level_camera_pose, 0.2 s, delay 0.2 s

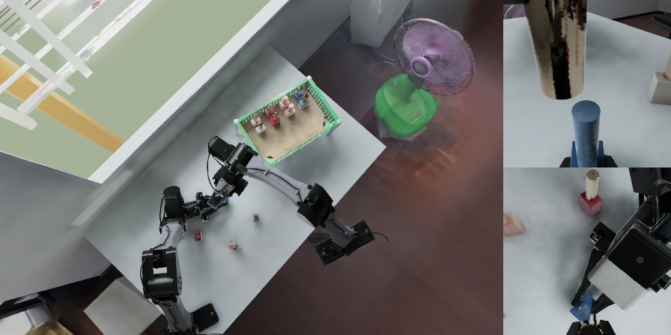R -99 1188 110, -37 78 -51, -84 -3 55, 14. L -105 1293 98, 94 21 27, 27 1 -96, 20. Camera 1322, 0 99 17, 100 0 0
R475797278463578449416497555014 L474823275594521527527501404020

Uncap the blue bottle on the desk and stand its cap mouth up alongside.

R476797276464577447416499555000 L474823274594520527527501404000
